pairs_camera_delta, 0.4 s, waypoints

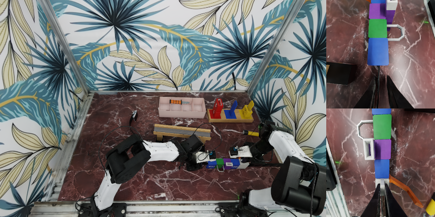R 392 252 818, -21 63 75, 1 -77 64, 8. L 188 285 853, 59 51 62, -1 77 -63, 23. Camera 865, 1 -63 -77

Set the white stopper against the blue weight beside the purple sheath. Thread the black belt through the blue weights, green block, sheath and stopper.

R: position x=-2 y=+0 z=+0 rotation rx=+0.1 ry=-0.7 rz=+0.2 grip=-8 | L: position x=-4 y=-6 z=-5 rotation rx=+0.0 ry=+1.0 rz=+0.2 grip=-23
